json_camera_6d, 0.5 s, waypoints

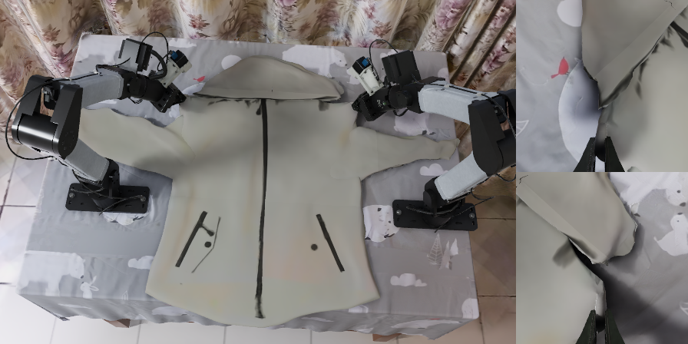R 258 -173 1294, -48 2 88, 75 -50 42, 9. L -202 -195 1301, 57 6 82, 63 62 -48, 10. Camera 1144, 0 -43 -90
{"right": {"position": [0.258, -0.173, 1.294], "rotation": [-0.449, -0.864, -0.229, 0.753, -0.503, 0.424], "gripper": 0.009}, "left": {"position": [-0.202, -0.195, 1.301], "rotation": [0.537, -0.784, -0.312, 0.625, 0.618, -0.477], "gripper": 0.010}}

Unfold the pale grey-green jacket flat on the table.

{"right": {"position": [0.259, -0.172, 1.314], "rotation": [-0.435, -0.884, -0.173, 0.747, -0.462, 0.478], "gripper": 0.000}, "left": {"position": [-0.200, -0.195, 1.323], "rotation": [0.530, -0.808, -0.259, 0.613, 0.576, -0.542], "gripper": 0.000}}
